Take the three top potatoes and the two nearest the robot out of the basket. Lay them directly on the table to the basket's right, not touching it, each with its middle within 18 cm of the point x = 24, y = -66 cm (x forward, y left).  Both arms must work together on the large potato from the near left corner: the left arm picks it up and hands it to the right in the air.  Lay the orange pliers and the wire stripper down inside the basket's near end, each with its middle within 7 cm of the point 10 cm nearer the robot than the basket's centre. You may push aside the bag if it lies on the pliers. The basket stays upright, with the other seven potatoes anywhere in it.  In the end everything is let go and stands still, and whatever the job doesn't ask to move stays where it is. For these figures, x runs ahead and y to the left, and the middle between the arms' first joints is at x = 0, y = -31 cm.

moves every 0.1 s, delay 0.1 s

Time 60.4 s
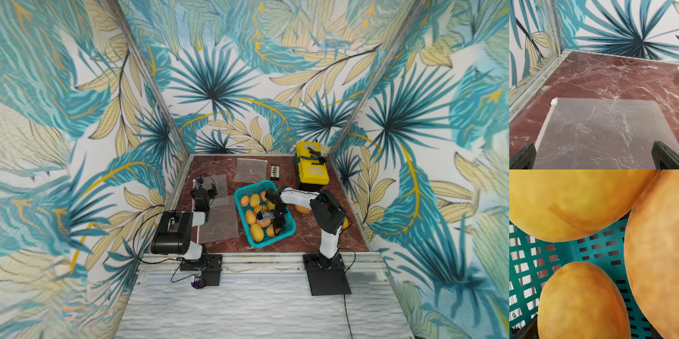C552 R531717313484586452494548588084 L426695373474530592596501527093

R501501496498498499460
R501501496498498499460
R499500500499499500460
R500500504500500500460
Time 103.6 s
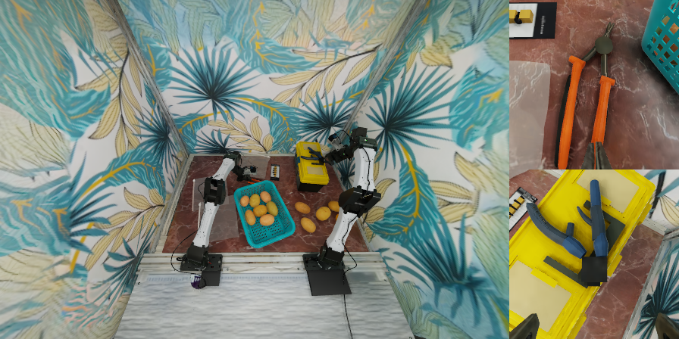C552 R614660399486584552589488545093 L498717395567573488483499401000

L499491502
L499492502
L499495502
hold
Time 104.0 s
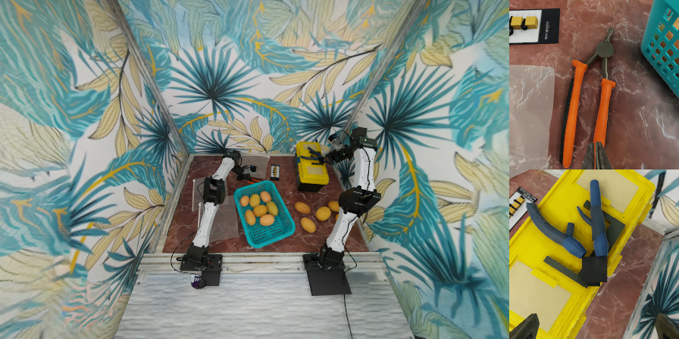C552 R614660399486584552589488545093 L498714395568573490483502401000

hold
hold
hold
L500503499
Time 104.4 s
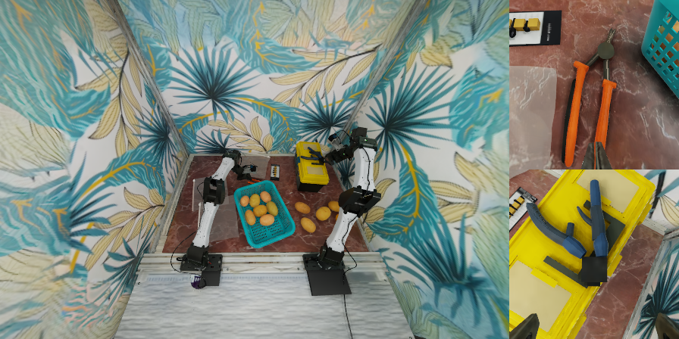C552 R614660399486584552589488545093 L498713395568573490484502401000

L500504498
L499505498
L499504499
L503506498499500501540
L507508499499500502540
L511510500499499502540
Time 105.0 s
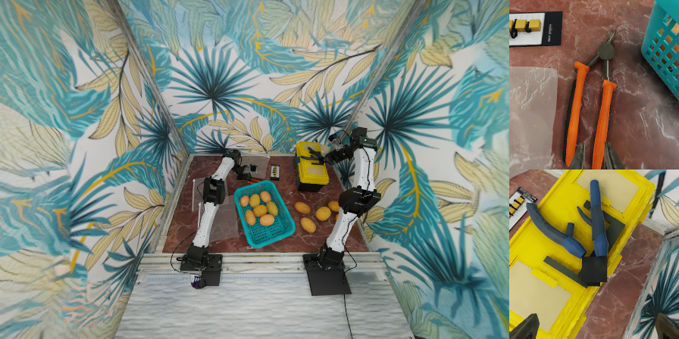C552 R614660399486584552589488545093 L498713395568573490484502401039

L514511500500499502524
L515514501501499503516
L513516501501499503505
L511518502501499503500
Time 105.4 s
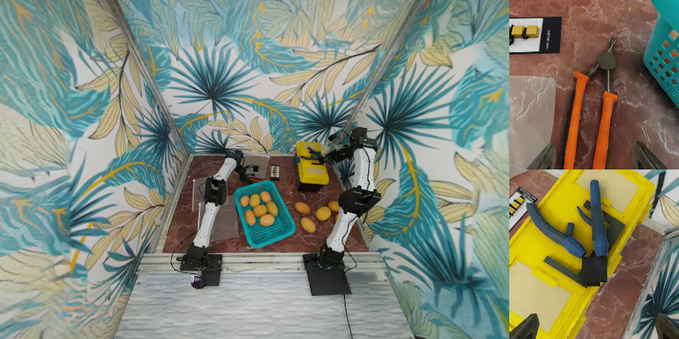C552 R614660399486584552589488545093 L503714395567573490485501401062

L510519502501499502500
L508519502
L505517502
L505515502
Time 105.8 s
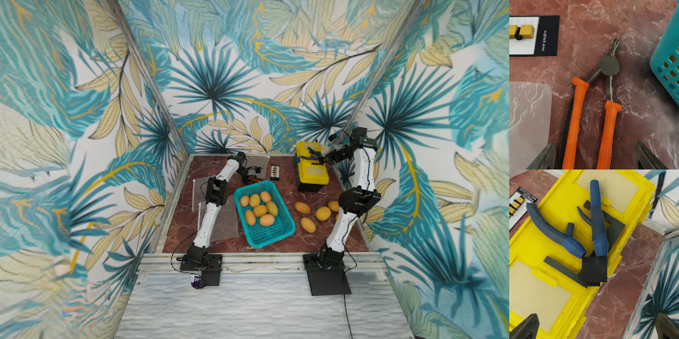C552 R614660399486584552589488545093 L506717394567573490485501401062

L505516502
L506519501
L506520500
L506521500
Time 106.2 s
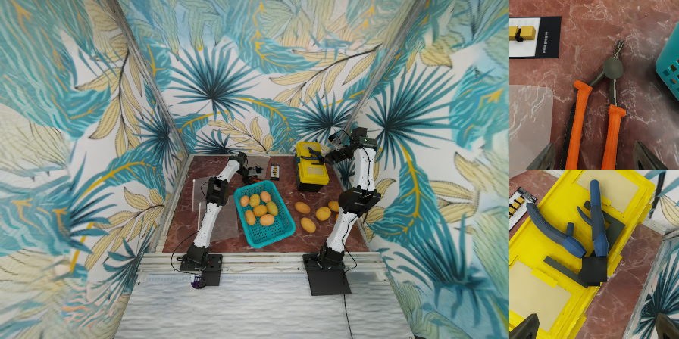C552 R614660399486584552589488545093 L507718395568573492485502401062

L504521499
L502519500
L500518499499500503500
L500517500500500503500
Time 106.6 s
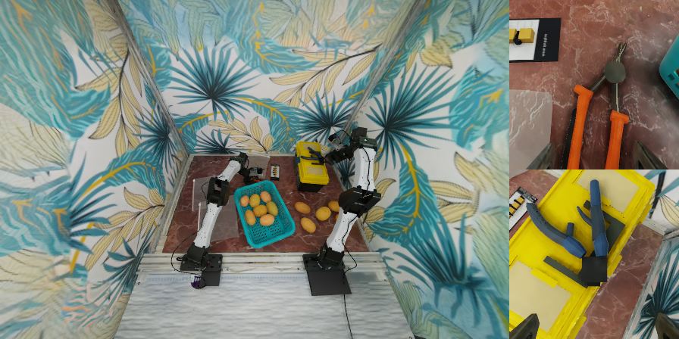C552 R614660399486584552589488545093 L508719395568573492485502401062

L500517500
L500517499
L500516499
L500512499
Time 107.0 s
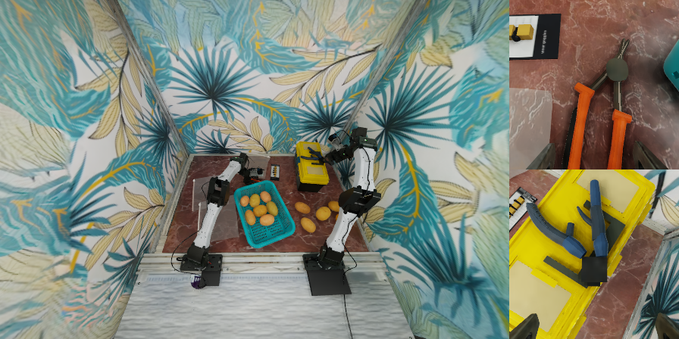C552 R614660399486584552589488545093 L508721395566574492485502401062

L499507500
hold
hold
L499501500500500500460
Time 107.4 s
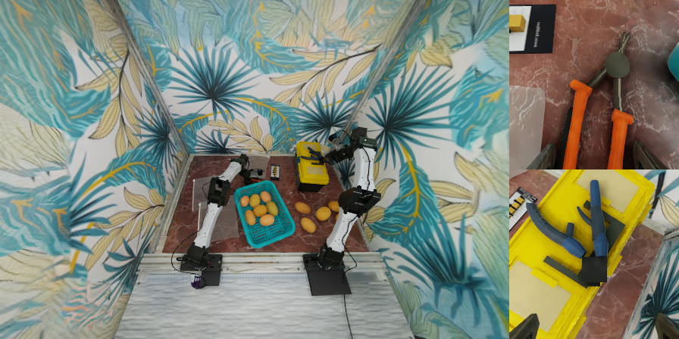C552 R614660399486584552589488545093 L508723395566575491486501401062

L499501500500500500460
L499501500500500501460
L499502500500500501460
L499501500500500501460
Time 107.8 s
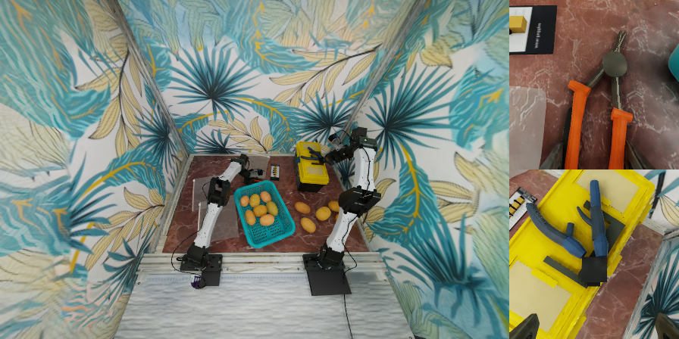C552 R614660399486584552589488545093 L509723395566574492486502401048

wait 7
L496491501500495500490
L494481502500491500490
L489463502500484500490
L487445503500480500490
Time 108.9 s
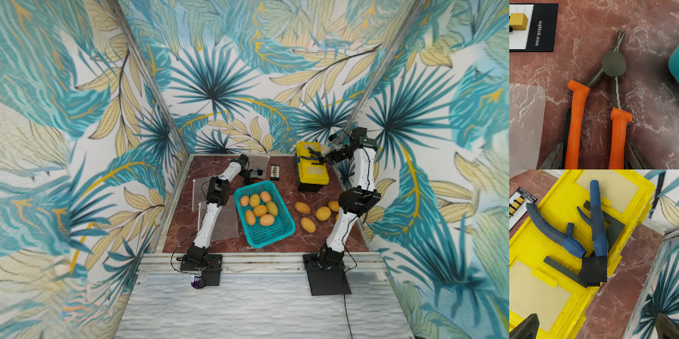C552 R614660399486584552589488545093 L507723394565576494491500400047

L486422502502479498490
L493424508505484495490
L495408510508485492490
L499424510509490491490
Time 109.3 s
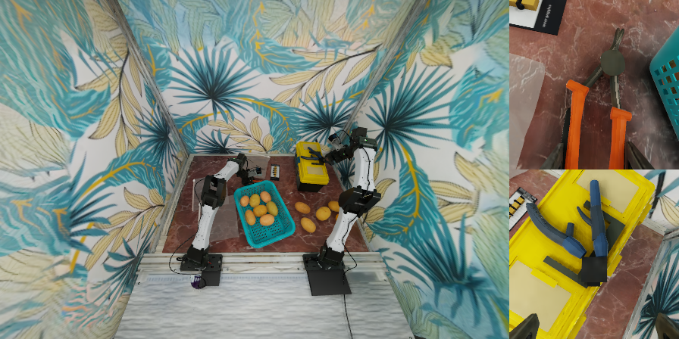C552 R614660399486584552589488545093 L503712391560580501508496400047

L496420498507487491490
L494412489506485492490
L497422491506488492490
L503424487508491491490
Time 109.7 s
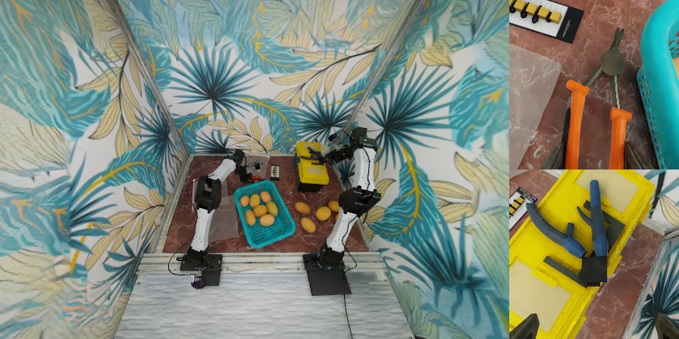C552 R614660399486584552589488545093 L500701389558581508519496402047

L508437476506493492490
L508447464503494493490
L511451474505496493490
L516454474507498492490
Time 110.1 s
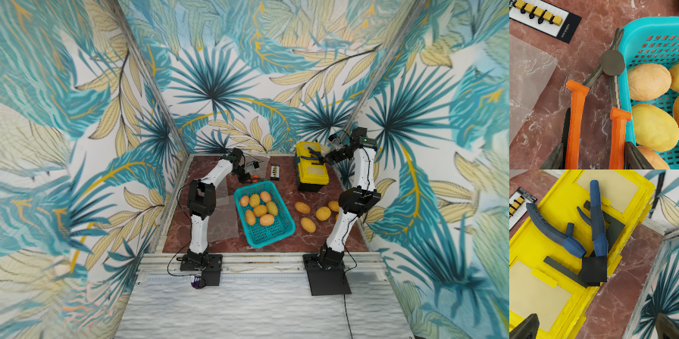C552 R614660399486584552589488545093 L498692379555583511528494404047

L517459472507498492490
L516465463505498492490
L516463473507499491490
L517462475508499491490
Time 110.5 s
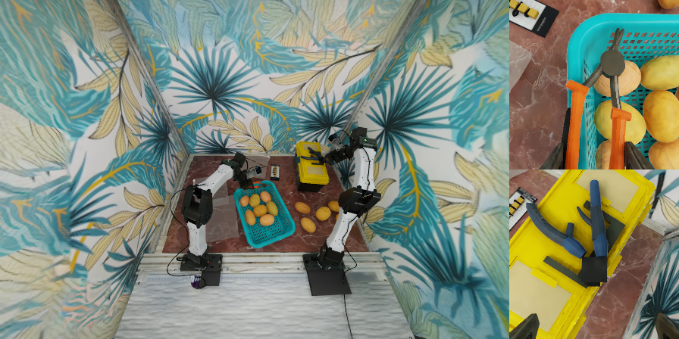C552 R614660399486584552589488545093 L500691368553584509529492405047

L518463474508498491490
L519467466507498491490
L518466473507499490490
L518466475507499490490
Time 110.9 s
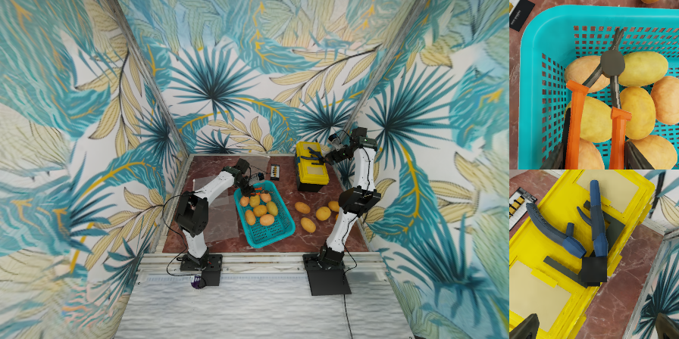C552 R614660399486584552589488545093 L503691356551585508530491405047

L518467475507498490490
L518470467506498491490
L518469472506498490490
L518469473505498490490
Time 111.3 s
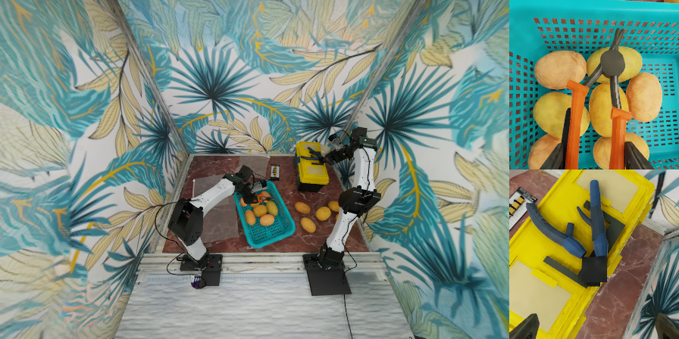C552 R614660399486584552589488545093 L506691343549587507530491405047

L518471473505497490490
L518473467504497491490
L517473473504498490490
L517473474504497489490
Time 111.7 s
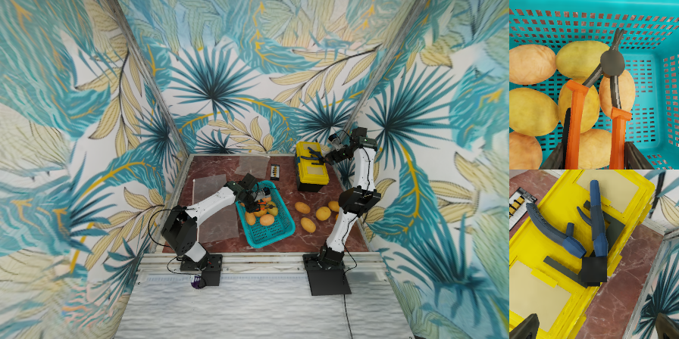C552 R614660399486584552589488545093 L509691332547588506531490405047

L517474473504496489490
L518475467503496490490
L519473473503498489490
L518473479503497489490
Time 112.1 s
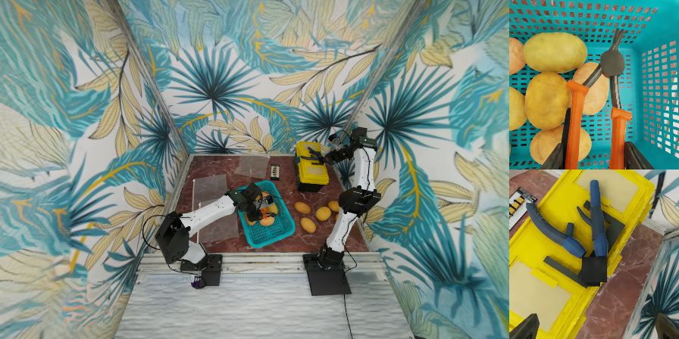C552 R614660399486584552589488545093 L511691320546589506532490406047

L515476483503496489490
L514477484503496489490
L515476485503497488490
L515474490503498488490
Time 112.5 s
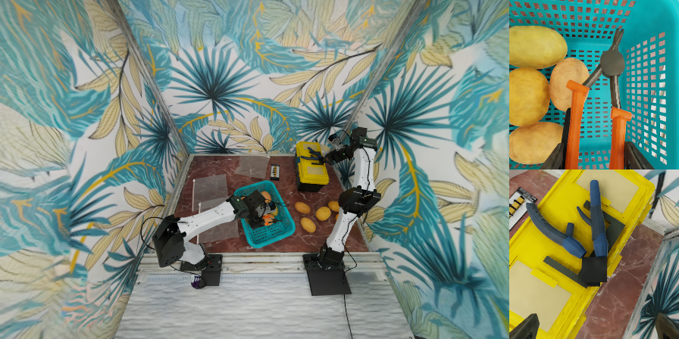C552 R614660399486584552589488545093 L512691315544590506534490406047

L515474493503498488490
L514474494503498487490
L514474493503499487490
L513475493503499487490
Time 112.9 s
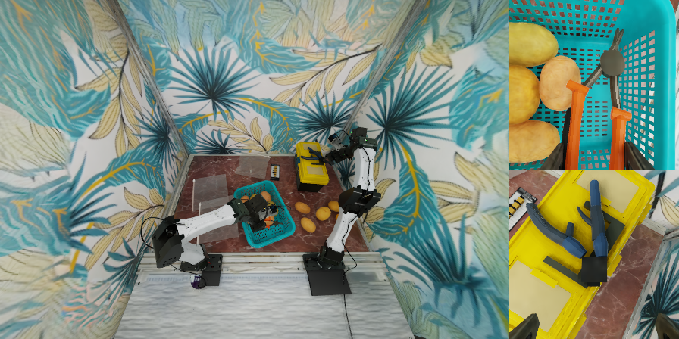C552 R614660399486584552589488545093 L513691311543590506535490407047

L514475493503499487490
L514475495503499487490
L513474498503499487490
L513474501503499487490
